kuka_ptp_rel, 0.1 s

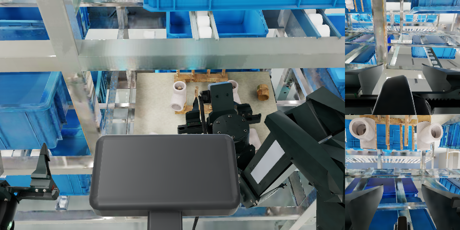R joints 28 116 32 69 21 4, 416 -102 147, 96 13 -26, -13 99 -1, 60. L joints -1 1 0 -3 2 -1, 243 246 257, 100 -7 -7, 7 100 -2, 84. Camera -47 -7 799, 55 -1 -83, -2 -100 0

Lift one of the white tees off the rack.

R: PTP_REL {A1 0.58, A2 2.96, A3 5.61, A4 -5.20, A5 -0.56, A6 1.09}
R: GRIP(51.9)
